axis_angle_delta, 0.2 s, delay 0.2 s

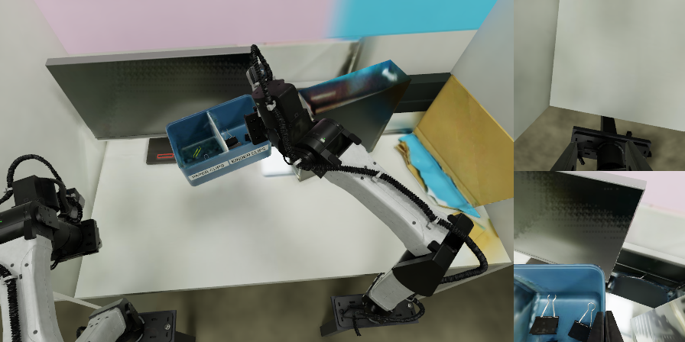R 384 -46 366, 85 24 -48, 31 -95 8, 3. L 165 366 192, 18 5 -98, 20 -98 -1, 40. Camera -86 -10 889, 51 -3 -86, -8 -100 -1

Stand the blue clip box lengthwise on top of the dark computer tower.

right position: -0.3 -8.1 9.5; rotation: 0.55 -0.78 0.29 7.5; gripper: 0.0
left position: 0.0 0.0 0.0; rotation: 0.80 0.44 -0.41 0.1; gripper: 4.0
